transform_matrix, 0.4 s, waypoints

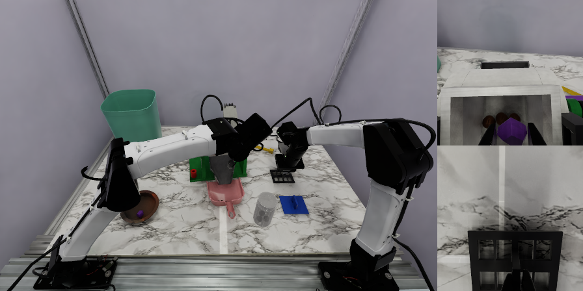R 373 -279 39, 24 1 -97, 2 -100 0, 6. L 362 -28 240, 91 11 -40, 12 -99 1, 26. Camera -176 7 636, 77 -1 -64, 0 -100 1
right matrix: 0.970 0.019 0.241 0.373 0.018 -1.000 0.009 -0.279 0.241 -0.004 -0.971 0.039; gripper: 0.006
left matrix: 0.395 0.123 0.911 0.362 0.063 -0.992 0.107 -0.028 0.917 0.015 -0.399 0.240; gripper: 0.026

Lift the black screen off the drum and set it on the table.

right matrix: 0.973 0.021 0.230 0.371 0.017 -1.000 0.019 -0.280 0.230 -0.015 -0.973 0.038; gripper: 0.000
left matrix: 0.392 0.123 0.912 0.362 0.068 -0.992 0.105 -0.028 0.917 0.021 -0.397 0.244; gripper: 0.018
